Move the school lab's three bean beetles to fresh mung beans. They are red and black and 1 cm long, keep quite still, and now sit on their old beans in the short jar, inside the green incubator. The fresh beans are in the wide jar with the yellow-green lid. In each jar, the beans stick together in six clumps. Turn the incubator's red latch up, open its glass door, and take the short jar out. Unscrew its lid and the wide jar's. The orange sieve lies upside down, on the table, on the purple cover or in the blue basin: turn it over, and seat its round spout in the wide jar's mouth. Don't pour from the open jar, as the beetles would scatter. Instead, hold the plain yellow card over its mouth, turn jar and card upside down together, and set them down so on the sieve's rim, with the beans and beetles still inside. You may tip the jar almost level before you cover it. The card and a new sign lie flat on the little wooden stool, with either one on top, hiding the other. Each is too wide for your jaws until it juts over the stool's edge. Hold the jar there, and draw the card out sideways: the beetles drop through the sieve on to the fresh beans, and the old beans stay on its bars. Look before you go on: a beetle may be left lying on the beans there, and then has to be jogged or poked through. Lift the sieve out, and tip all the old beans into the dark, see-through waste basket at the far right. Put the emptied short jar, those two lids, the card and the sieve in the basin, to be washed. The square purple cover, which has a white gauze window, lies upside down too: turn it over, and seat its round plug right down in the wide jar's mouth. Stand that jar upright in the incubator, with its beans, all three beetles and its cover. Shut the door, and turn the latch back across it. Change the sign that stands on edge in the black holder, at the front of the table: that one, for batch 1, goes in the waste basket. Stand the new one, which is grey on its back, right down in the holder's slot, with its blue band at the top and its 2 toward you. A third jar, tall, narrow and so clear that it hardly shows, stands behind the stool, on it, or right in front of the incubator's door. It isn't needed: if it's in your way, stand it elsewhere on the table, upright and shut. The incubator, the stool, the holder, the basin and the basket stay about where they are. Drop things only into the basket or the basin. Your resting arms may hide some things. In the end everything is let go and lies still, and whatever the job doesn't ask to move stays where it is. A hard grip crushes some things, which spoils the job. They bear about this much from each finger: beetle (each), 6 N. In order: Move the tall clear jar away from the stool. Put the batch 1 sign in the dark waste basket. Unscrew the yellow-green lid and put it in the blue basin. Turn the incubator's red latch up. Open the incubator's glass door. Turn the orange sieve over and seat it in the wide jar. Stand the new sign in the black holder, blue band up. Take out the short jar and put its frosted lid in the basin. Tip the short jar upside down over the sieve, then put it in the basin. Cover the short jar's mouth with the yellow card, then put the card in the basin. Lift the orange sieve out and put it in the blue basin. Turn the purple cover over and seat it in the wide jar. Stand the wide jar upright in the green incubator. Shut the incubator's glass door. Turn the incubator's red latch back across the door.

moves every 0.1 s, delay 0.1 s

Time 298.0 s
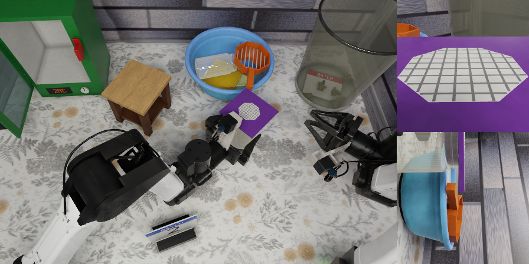C561 R569644344421502562499400503040 L533658347571500571571500429086

L500500500500499500472
L500500500500500500472
L500500500500500500472
hold
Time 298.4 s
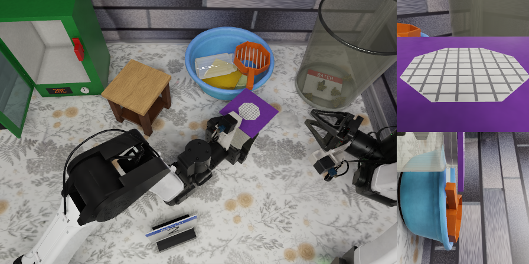C561 R569644344421502562499400502040 L533658347571500571571500429079

R501499501
R499498503498503502500 L500486500502500498490
R498498506496506504500 L501472500504500496490
R496497508492511508500 L497465500503499496490
R495498509488516512500 L494457500503498496490
R491498508486518514500 L484447500503496496490
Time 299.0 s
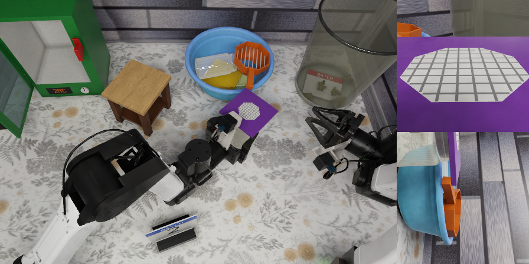C561 R569643345425502566503400506040 L533658347570501571571500430079

R492497509485519515500 L476439501504494495490
R497498508489516511500 L478447501504495495490
R499501508488516511500 L474451502503494496490
R499505508486516512500 L470457501502494498490
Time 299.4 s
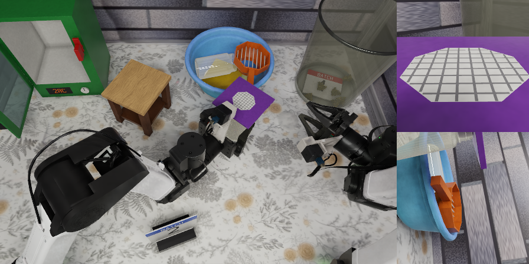C561 R565640347434502575515402515040 L528646347566499575575500434079

R496507506486514512500 L470462499501495499490
R496506506486515512500 L468455500502494498490
R497507506485516512500 L467452499502494497490
R498508505486515511500 L470458498502495498490
